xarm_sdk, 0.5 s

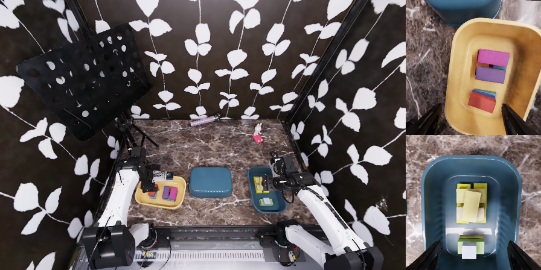R 210 -277 124, 34 1 -94, 1 -100 -1, 78. L 221 275 131, 19 -26 -95, -98 -1 -19, 78. Camera -101 71 899, 62 -2 -78, -1 -100 2
right.set_servo_cartesian([210.1, -276.8, 123.6, -179.6, -19.9, 0.5])
right.set_gripper_position(705)
left.set_servo_cartesian([221.3, 275.4, 131.3, -168.6, -15.1, -92.5])
left.set_gripper_position(707)

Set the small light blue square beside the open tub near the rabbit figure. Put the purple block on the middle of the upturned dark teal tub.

right.set_servo_cartesian([200.5, -275.9, 121.6, -179.0, -18.0, -0.3])
right.set_gripper_position(703)
left.set_servo_cartesian([196.5, 275.6, 124.5, -172.9, -12.4, -96.2])
left.set_gripper_position(706)
